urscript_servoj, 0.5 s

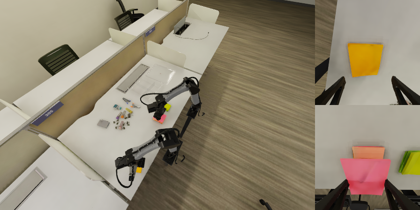R joints 50 111 85 -63 0 47, 234 45 69, 0 -1 -100, 4 -100 1, 75. L joints 50 97 63 -53 0 -65, 192 459 55, 3 3 -100, 90 43 4, 92. Camera -5 473 1016, 28 -46 -84, -85 -52 0
servoj([0.8652, 1.9437, 1.4771, -1.1081, 0.0070, 0.8242]) # right
rq_move(49) # right
servoj([0.8743, 1.6926, 1.0936, -0.9277, 0.0081, -1.1379]) # left
rq_move(3) # left

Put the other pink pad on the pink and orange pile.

servoj([0.8413, 1.9719, 1.4132, -1.0138, 0.0071, 0.8013]) # right
rq_move(82) # right
servoj([0.9082, 1.7527, 1.0345, -0.8278, 0.0163, -1.0627]) # left
rq_move(0) # left
